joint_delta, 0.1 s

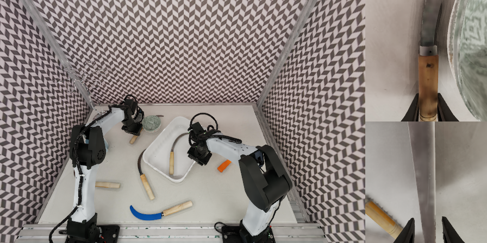R joints 29 104 69 -44 -6 61, 312 -113 55, 10 18 -98, -51 -83 -20, 33. L joints -8 139 114 -56 2 11, 499 228 18, 15 -5 -99, -34 -94 0, 23. Camera -41 -58 798, 63 1 -78, 0 -100 -1

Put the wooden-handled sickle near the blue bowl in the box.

R497477519457503498501 L510498518480502510477
